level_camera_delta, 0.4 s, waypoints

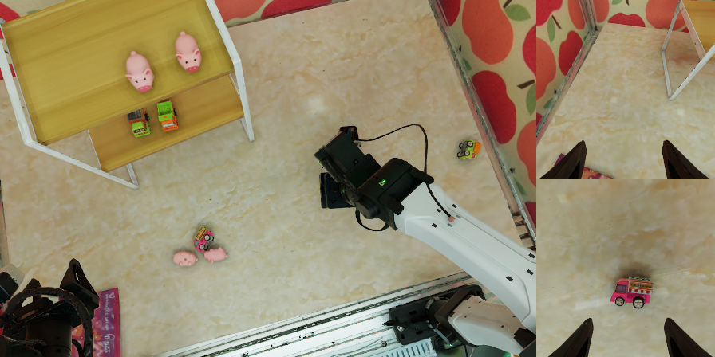R 153 696 111, -1 98 18, 100 0 7, 67. L -353 587 -56, -36 57 74, 90 0 44, 70. Camera 769, 0 98 19, 100 0 0

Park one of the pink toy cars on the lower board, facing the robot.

R505499533437504496501 L500500500500500500501
